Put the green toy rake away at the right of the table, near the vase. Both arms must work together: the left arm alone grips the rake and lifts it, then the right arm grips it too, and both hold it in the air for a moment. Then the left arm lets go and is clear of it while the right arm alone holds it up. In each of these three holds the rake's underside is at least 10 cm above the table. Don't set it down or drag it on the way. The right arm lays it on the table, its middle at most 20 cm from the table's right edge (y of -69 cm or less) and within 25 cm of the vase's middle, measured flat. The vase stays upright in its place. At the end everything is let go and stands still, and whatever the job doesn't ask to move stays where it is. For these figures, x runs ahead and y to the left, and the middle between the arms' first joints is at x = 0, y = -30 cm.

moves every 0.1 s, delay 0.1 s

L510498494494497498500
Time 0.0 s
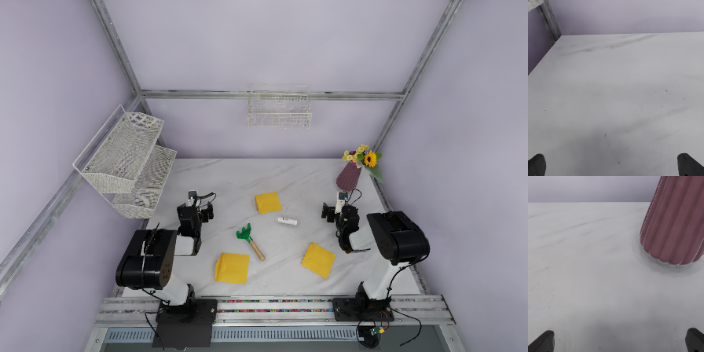C549 R585707387507537592600495494093 L429699382482536592598510516094

L521497487488494497500
L538492478479489493490
L546490471472484491490
L548500458463479488487
L545513444455475488492
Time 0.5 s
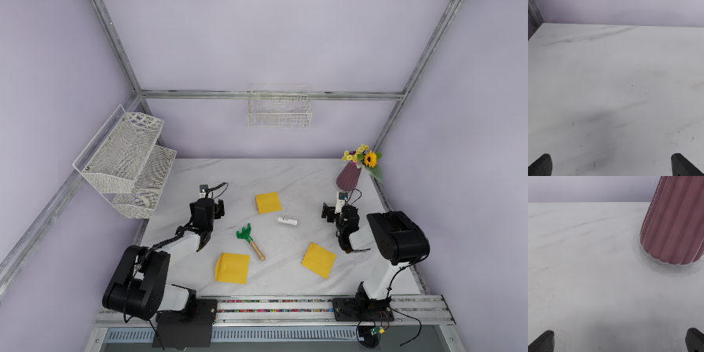C549 R585707387507537592600495494093 L444692380484547587599506516085

L543523433450473488489
L547524428448473487492
L549527426448473485488
L548528424450473484492
L540535428454475484491
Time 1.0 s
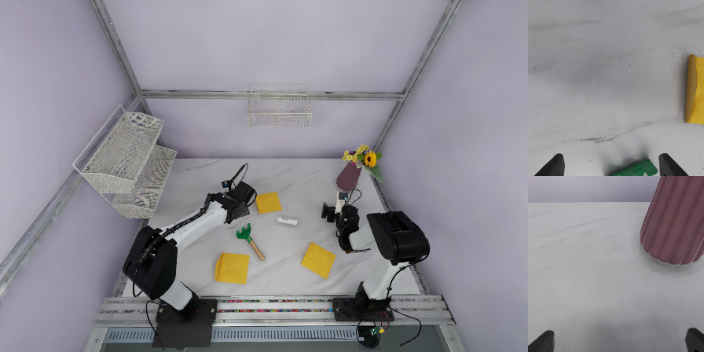C549 R585707387507537592600495494093 L471691369486584552595496532067

L538537434458478484494
L530532448467482487494
L525525461475486489500
L515513475484491493500
L508505484490494497500
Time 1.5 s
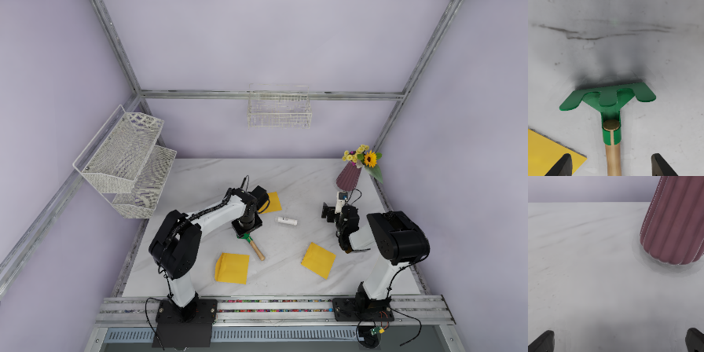C549 R585707387507537592600495494093 L486704350498600508584498554056

L502501489494497500500
L500501491495498501500
L498501492496499502500
L498501492496499502500
L498501493497499503500
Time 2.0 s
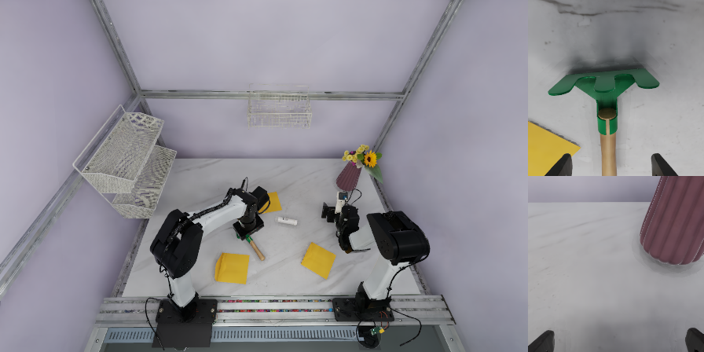C549 R585707387507537592600495494093 L489705348502600502582497557056

L498501495498499502500
L498500497
L498500499
hold
hold
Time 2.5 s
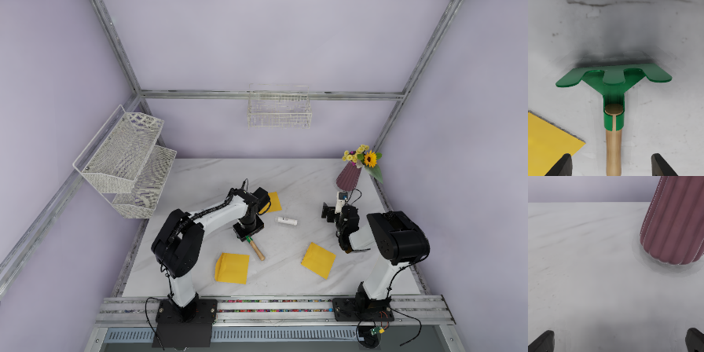C549 R585707387507537592600495494093 L489705346500600500581500558056

hold
L499510501
L499519502
L499525502
L499527502
L499522503
L500517504
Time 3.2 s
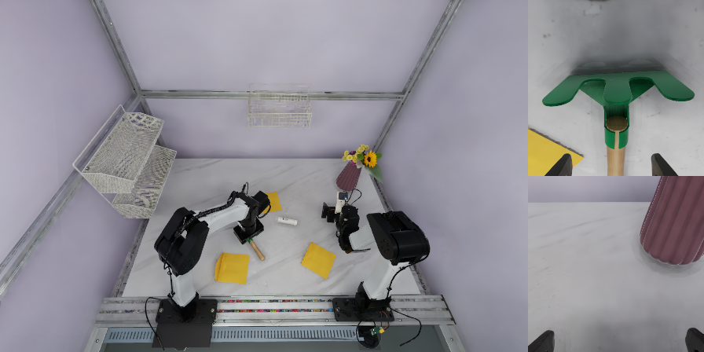C549 R585707387507537592600495494093 L488711346500600499581501558056

L500515504
L499514503
L498515502
L498515501
L498514501
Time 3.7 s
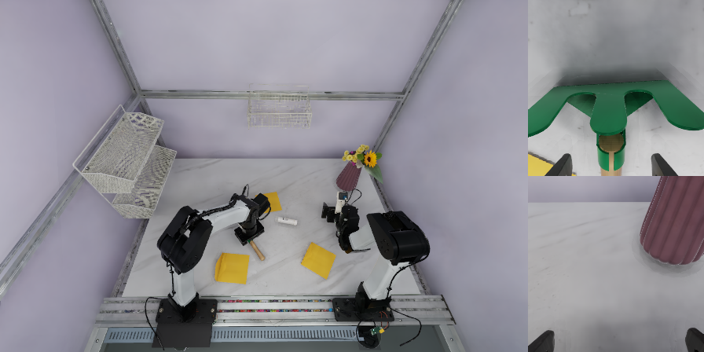C549 R585707387507537592600495494093 L489715346501600500581500558056

L498511501
L497508501
L497506501
L496505500
L496505499
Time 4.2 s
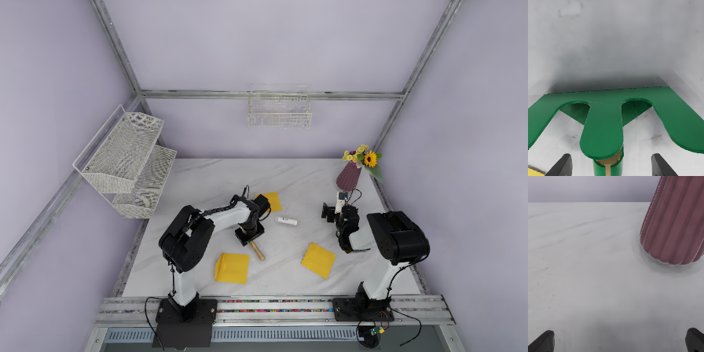C549 R585707387507537592600495494093 L489717347501600500581499559056

L496505499
L497504499
L499502501
hold
hold
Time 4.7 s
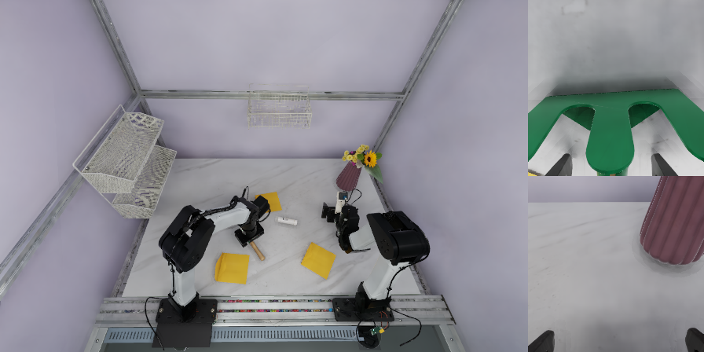C549 R585707387507537592600495494093 L489718346501600500581500559056

hold
hold
hold
L499500500499501500460
L500500500499501500460
L500500500499501500463
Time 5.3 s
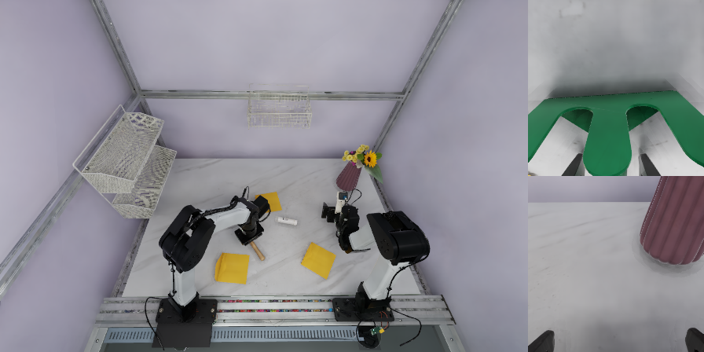C549 R585707387507537592600495494093 L489718347500600500581500558038

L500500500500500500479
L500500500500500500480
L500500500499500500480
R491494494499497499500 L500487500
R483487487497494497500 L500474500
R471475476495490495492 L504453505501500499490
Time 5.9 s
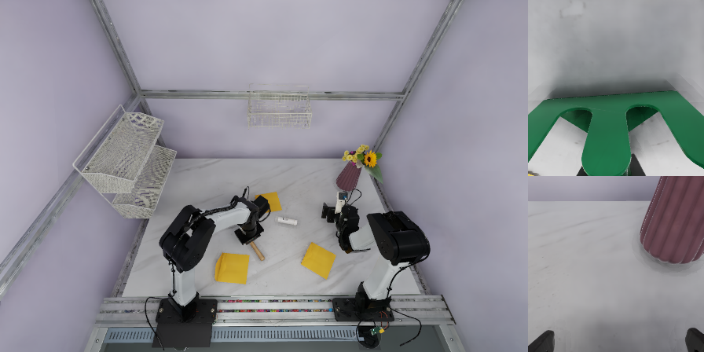C549 R585707386506538592600495495093 L489718346500600499582501557021

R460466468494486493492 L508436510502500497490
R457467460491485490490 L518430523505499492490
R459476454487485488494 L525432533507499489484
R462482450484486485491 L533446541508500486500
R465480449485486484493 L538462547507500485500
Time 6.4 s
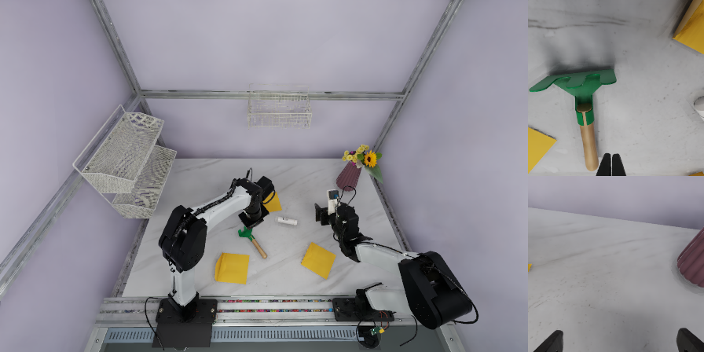C549 R566688375489538592598490517079 L496696357508599507581490557000

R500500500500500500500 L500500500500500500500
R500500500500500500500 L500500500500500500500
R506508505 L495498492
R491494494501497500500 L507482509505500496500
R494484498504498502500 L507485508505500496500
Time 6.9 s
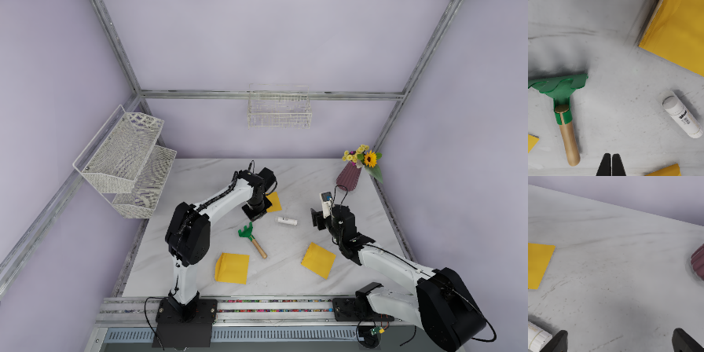C549 R560686370485544588596485524074 L499694362510599507581487557000

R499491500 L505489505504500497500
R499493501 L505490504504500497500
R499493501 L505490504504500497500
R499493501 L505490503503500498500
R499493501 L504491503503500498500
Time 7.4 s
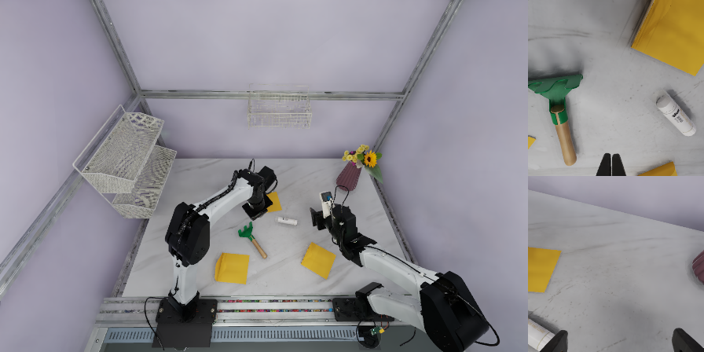C549 R560685369484543589596486524074 L500693363511599508581486557000

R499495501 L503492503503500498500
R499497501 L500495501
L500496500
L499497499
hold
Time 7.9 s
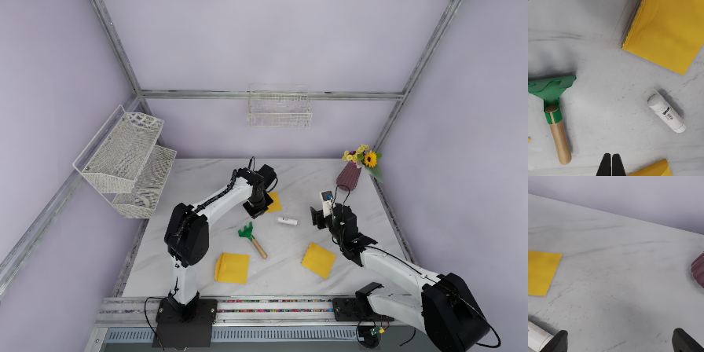C549 R560683369483542589596486524074 L500691364513599511581483557000

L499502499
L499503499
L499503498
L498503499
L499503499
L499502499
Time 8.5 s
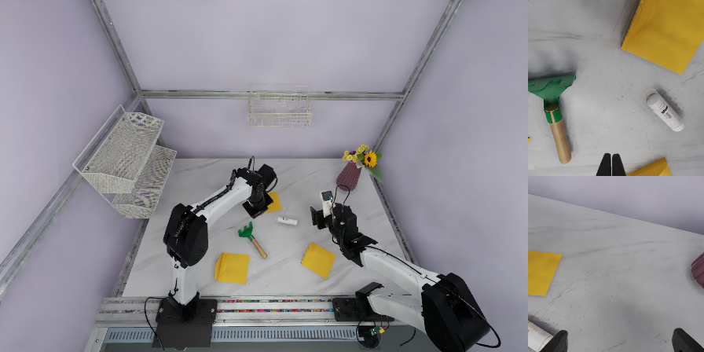C549 R560683369483542589596486524074 L500690364514598511580482557000

hold
hold
hold
hold
L496506493498499502540
L492513486497499503540
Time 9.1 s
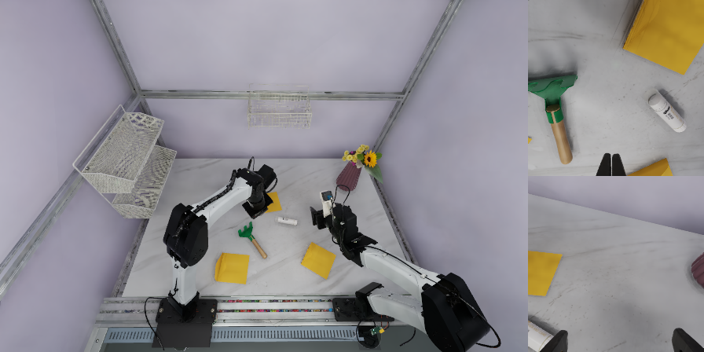C549 R559683369483542589596486524074 L500691364513599511581483557007

L487521477496499505540
L485523472496498506517
L490516479498499504509
L494519484499499503500
L496521489500499502500
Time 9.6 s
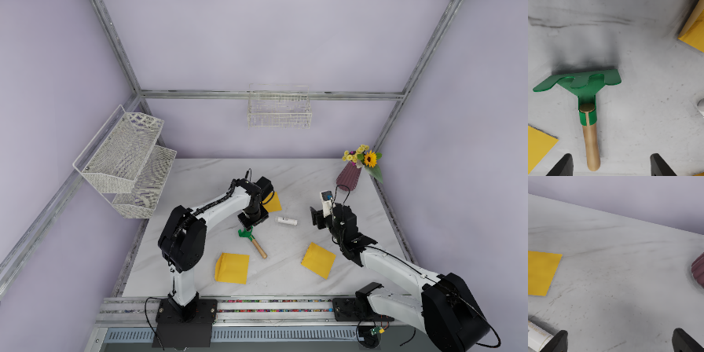C549 R559683369483542589596486524074 L494700354505600504581493558054

L496525489499498502500
L499523493
L502518498
L504516501
L504514501
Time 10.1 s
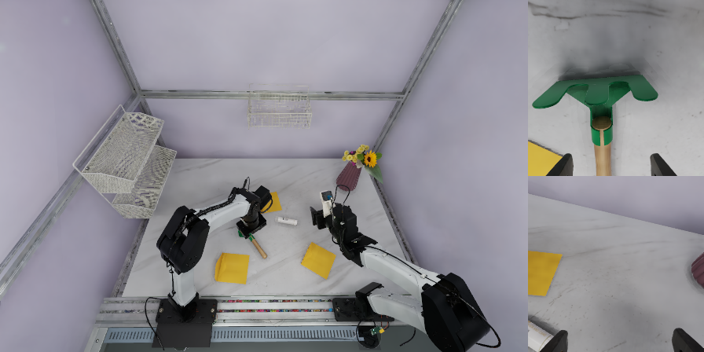C549 R559683369483542589596486524074 L492708351503600503580495559054

L503513500
L503513499
L502514498
L502515498
L501517497
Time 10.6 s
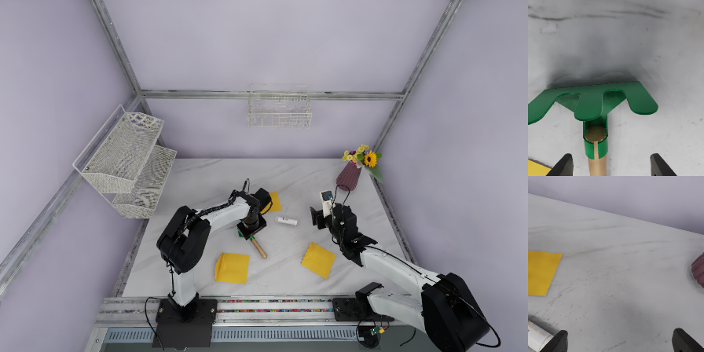C549 R559684369483542589596486524074 L492711352505600506580492559054

L501515497
L500513496498500502500
L500511497497500503500
L500511496497500503500
L500510496497500503500
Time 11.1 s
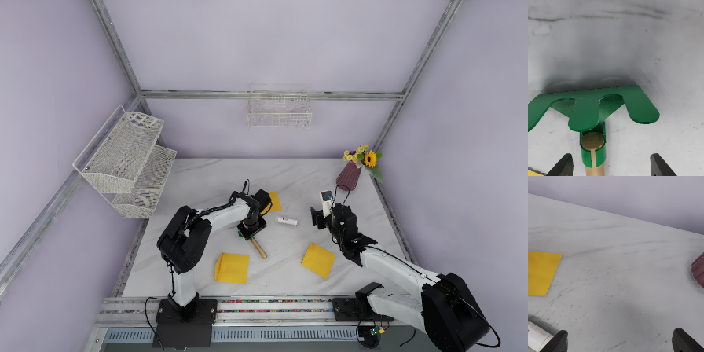C549 R559684369483542589596486524074 L492712352506600507580491559054

L500510496497500502500
L500507497
L500504498
hold
hold
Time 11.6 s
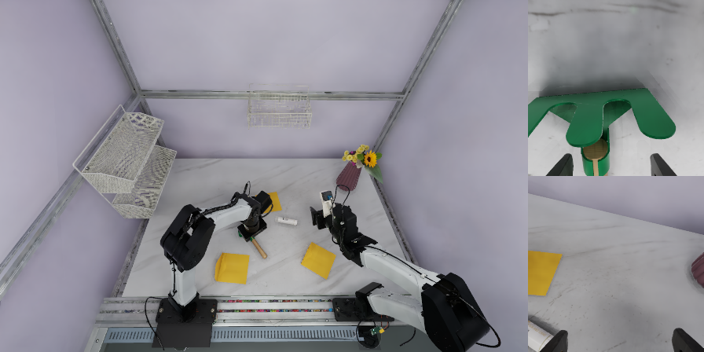C549 R559684369483542589596486524074 L492715351504600505580494560054

hold
L498503497498501501500
L497505495497501502500
L496506494496501503500
L496505494497501502500
L496505494497501502500
L496505495498501502500
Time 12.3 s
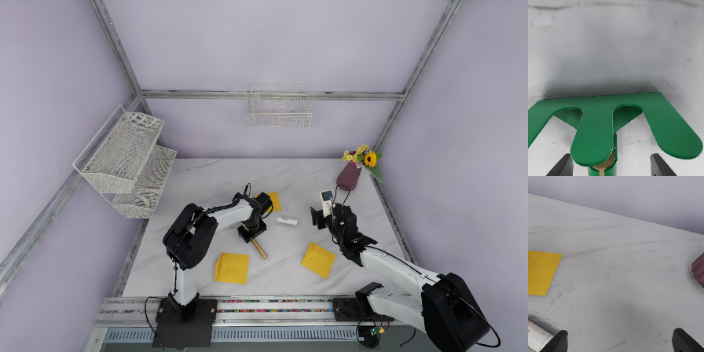C549 R559684369483542589596486524074 L492717350502600502580498560054

L496507494497501502500
L496506494497501502500
L496505495
L497503495
L497502495
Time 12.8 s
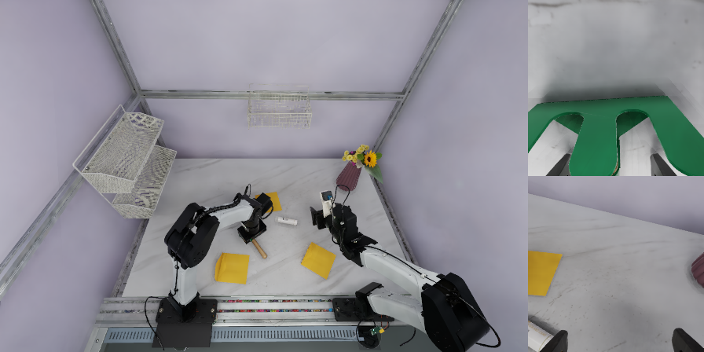C549 R559683369483542589596486524074 L491718350500600500580499560054

L497502496
L497502496
L497502496
L497501496
L498501497
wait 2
R500500500500500500481 L499500499500501500460
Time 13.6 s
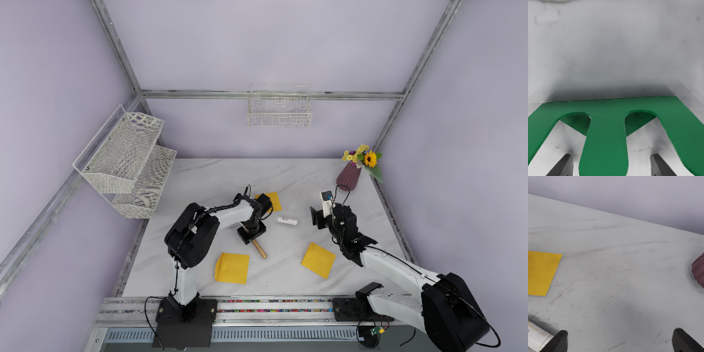C549 R559683369483542589596486524074 L491719349500600500580500560054

R500500500500500500481 L499500499500500500460
R500500500500500500490 L499500499500500500463
L500500500500500500479
L500500500500500500480
L500500500500500500480
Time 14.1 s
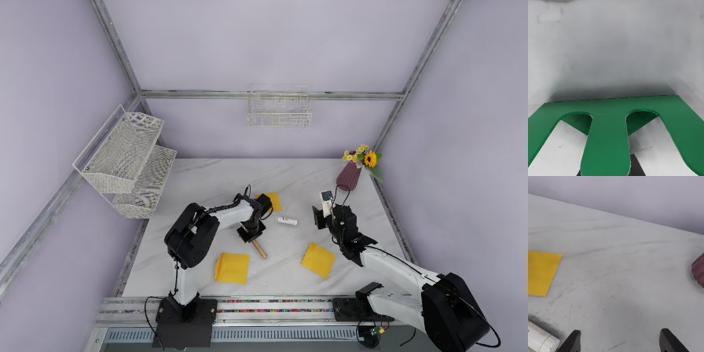C549 R559683369483542589596486524056 L491719349499600499581501559021

L500488500
L500476500
R491497494499497498500 L503455504501500498490
R483495487497494496500 L509435511503500496490
R470490476494490491500 L522425528508500490490
R466488469493489487500 L528425538510500487490
R463487463491488483500 L533440546510500485490
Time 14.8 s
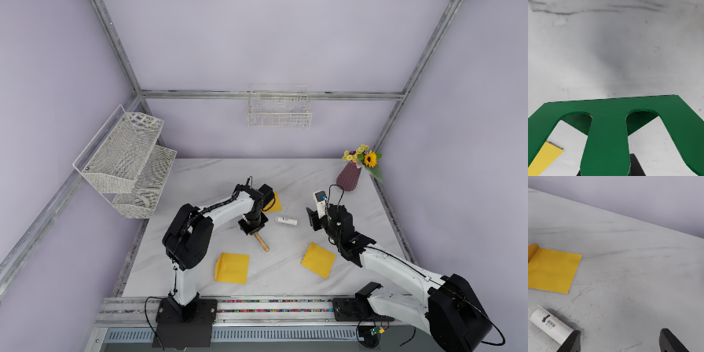C549 R550679366475543587593484534056 L494704353502600501581498559021

R466491460490489480500 L536454551509500484490
R473494461490491478500 L536470553508500484490
R478498464491493478500 L535478551507500485490
R490506473492496479500 L529480542507500486490
R498509480493499482500 L525478535507500488490
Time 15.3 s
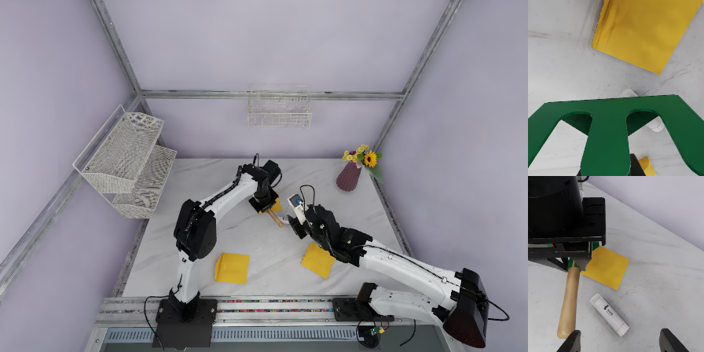C549 R530668353464551579581475553056 L507691369518598511579479557021

R508511489495502486500 L516481524506500491490
R511510495497503490500 L511484518505500493490
R512509498498504493500 L506489512504500495490
R511508499498503495500 L504489512504499495490
R509506499498503496500 L504489512504499496490
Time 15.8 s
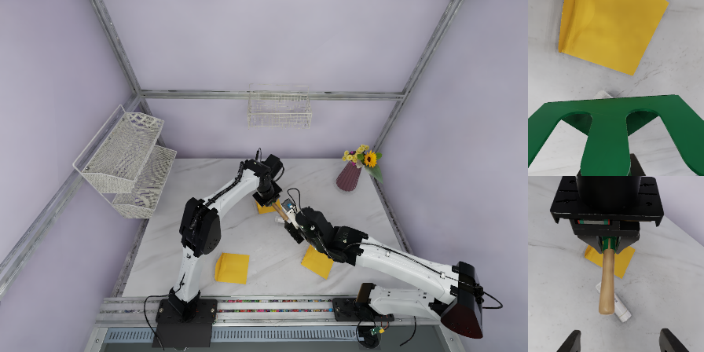C549 R527669348469559575575467557056 L512688375525596513578472556021

R508505499499503497500 L504489512504499496490
R507504500499503498500 L504490512504499496490
R505502500 L504493509503500497490
R503502500 L503497505
L502499502
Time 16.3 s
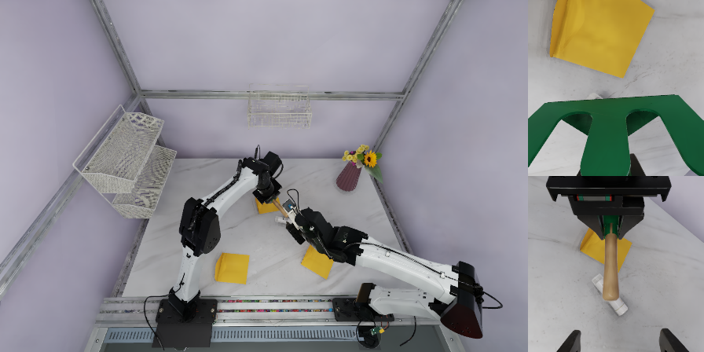C549 R529670348472560575575466556056 L512686377527595516577469556021

hold
hold
hold
hold
R494509510
R488518519
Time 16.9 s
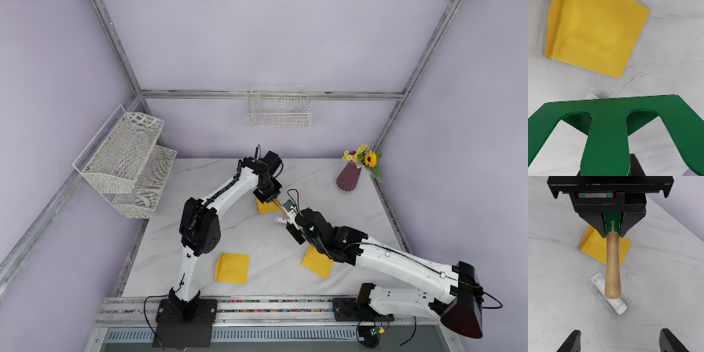C549 R529670348472560575576466556056 L513685378528594516576467556021

R487519518501499499500
R487520519
R487516517
R487515519
R488515516
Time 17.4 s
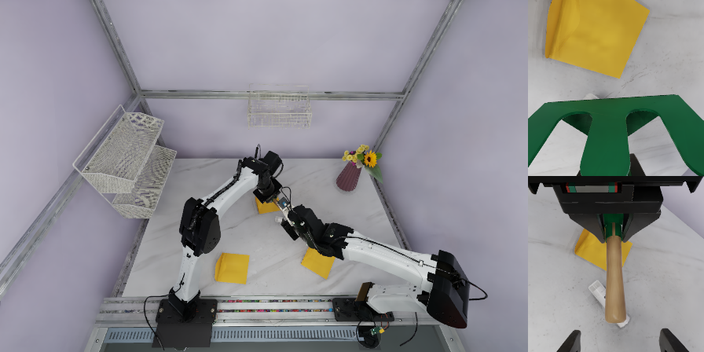C549 R526677355475561575576464554056 L513685378528594516576467556021

R489513513
R490510510
R493508507
R494508506
R495508506
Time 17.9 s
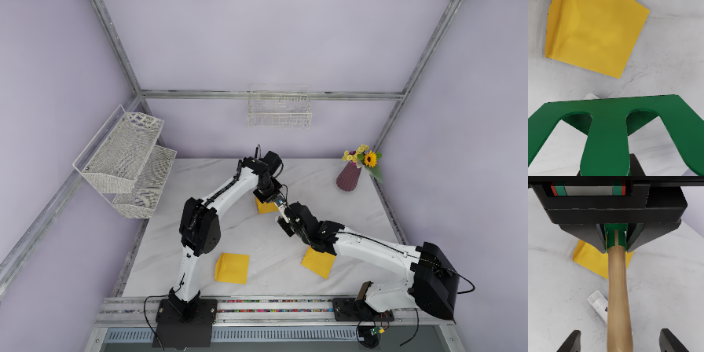C549 R524681359474560576576465554056 L513685378528594516576467556021

R495511506
R495511507
R495510506
R496508504500498500492
R497506502500498500492
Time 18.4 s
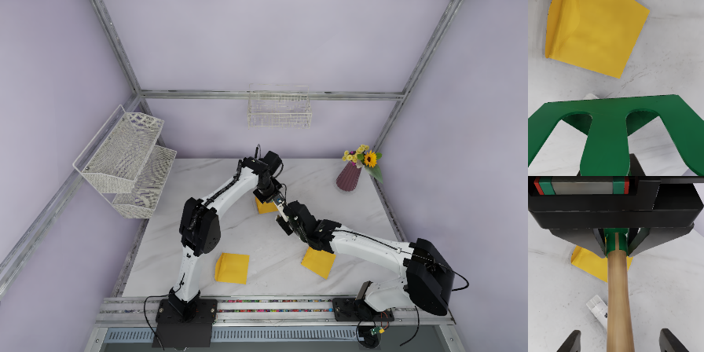C549 R523682362474560576576465554056 L513685378528594516576467556021

R497505501500498500495
R498505500
R498506500
R498505500
R499506500499498499460
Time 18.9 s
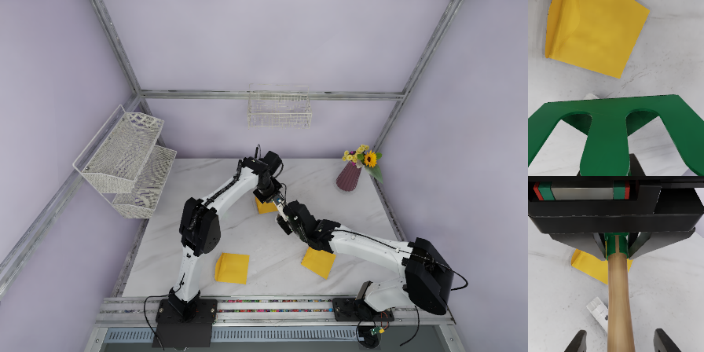C549 R522683362474560576576465554048 L513685378528594516576467556021

R499504500499499499460
R500502500500499499473
R500502499500499500481
R500502499500499500481
R500501499499500500481
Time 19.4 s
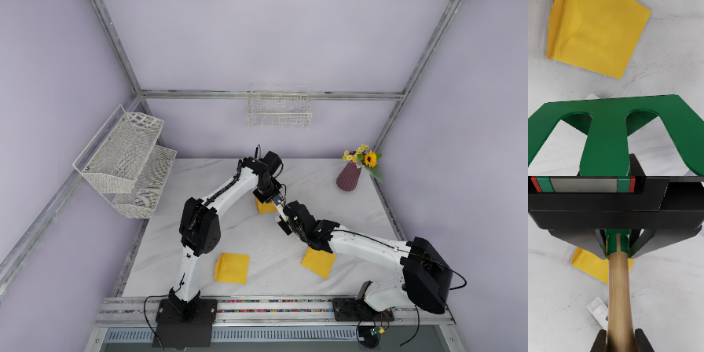C549 R522683362473560576576465555020 L513685378528595516577468555021

hold
hold
hold
hold
hold
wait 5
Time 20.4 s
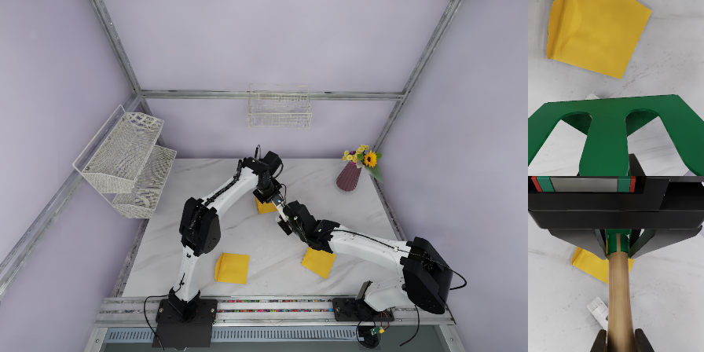C549 R522684362473560575576465555020 L513685378528595516577468555021

hold
hold
hold
L500499501500500500535
L500499501500500500535
L500499501501500500528
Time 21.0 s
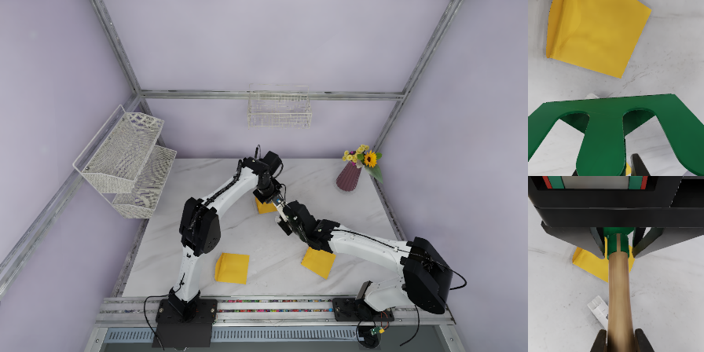C549 R522684362474561574575465556020 L513685378529595516577468555040

R498496503
R497494503503500502490
R497494503503500502490
R497494503503500502490
R498495503503500502490
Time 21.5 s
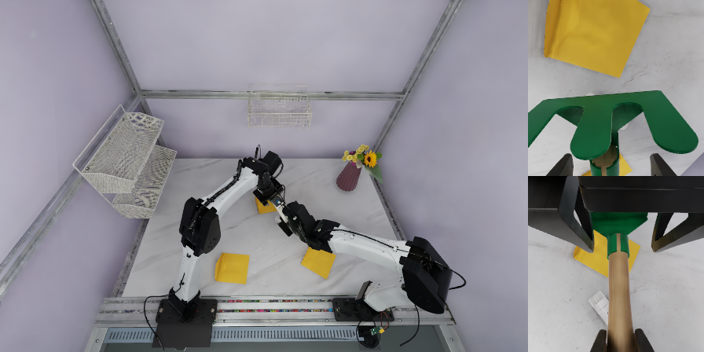C549 R523685361474562574575465556020 L513685378529594516577467555054

R499497502
R500498501 L495487497
L491475495
R503501500 L483464492
R503501500 L476456491
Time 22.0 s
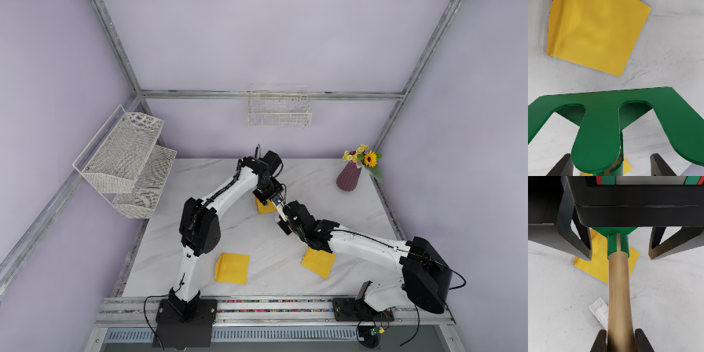C549 R522684362472560575576466555020 L513683377529595516577468556054

L474460489
R510499501499504500490 L465465488501500498500
R519499502499507501490 L460472487502501497500
R523499502498508502490 L461479487502502497500
R535500502497513504490 L461484490503503497500
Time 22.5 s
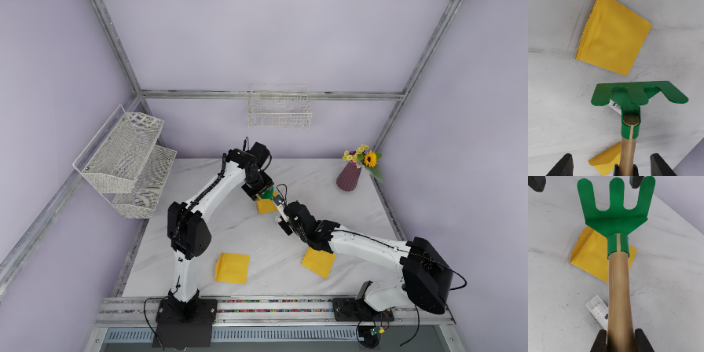C549 R524684363474560576577465554020 L501673376529594517574467558054

R542500502497516505490 L463488492503504497500
R542502501496516505490 L467491492503504497500
R543502501496517505490 L473490494504504497500
R544503501496518506490 L479489495504504496500
R542505500496517506490 L485489495504504496500
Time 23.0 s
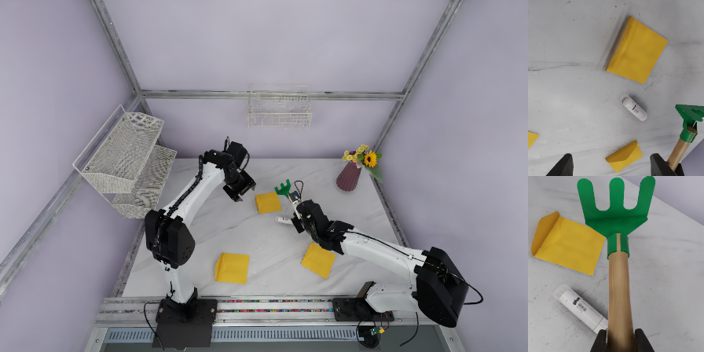C549 R538684364485560579587470539020 L486671374530593518574465558054

R544505500496518506490 L491491496503504497500
R545505501496518506490 L497492496503503498500
R541504500497517506490 L501493497502503498500
R543505500497517506490 L500493497502503498500
R543506499497517506490 L500493497502502498500
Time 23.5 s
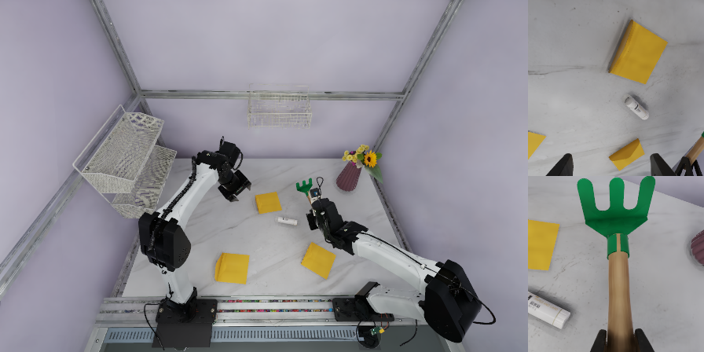C549 R554684365497561579595477521020 L483670373532593519574463557054

R542507499497516506490 L500493497502502499500
R542509499498515507490 L500493497
R541510499498515507490 L499495498
R540510500498515508490 L499498499
R538509502500514509490
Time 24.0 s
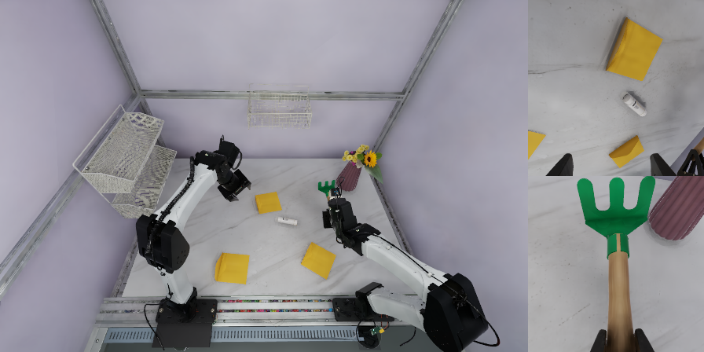C549 R574687366513562577598483497020 L483668373534592520574461554054

R537511502501513509490
R538512503502512509490
R522506503502508507490
R521506505503507507490
R524509506503507507490
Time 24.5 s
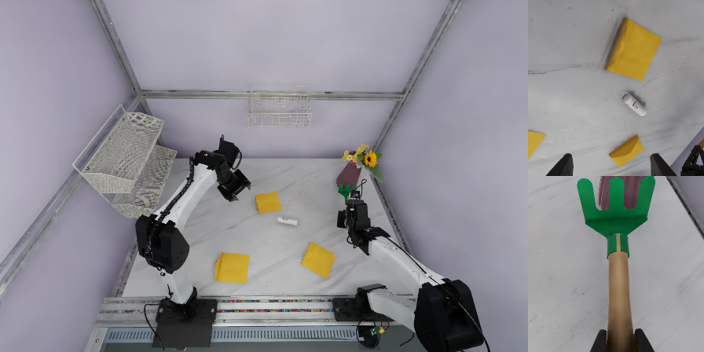C549 R590692365524564573597488478020 L483668373534592521574461554054

R533516506502509507490
R523514505501506506490
R519514506502504505490
R521515507503504505490
R530521507503507505490
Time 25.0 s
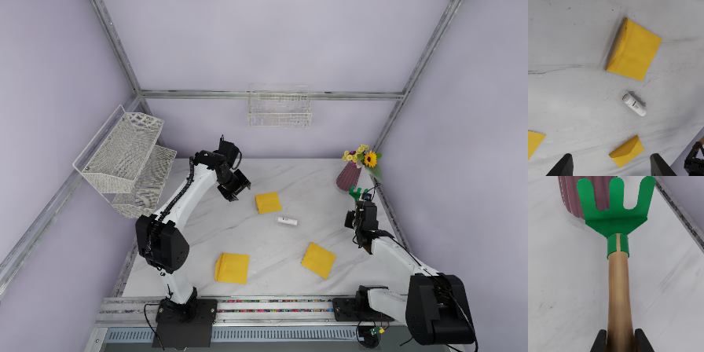C549 R602698366530564571594494466020 L483668373534592521574461554054

R521516506503504504490
R513516508504501504490
R508515509505499503490
R509519508503500503490
R510518506503500502490
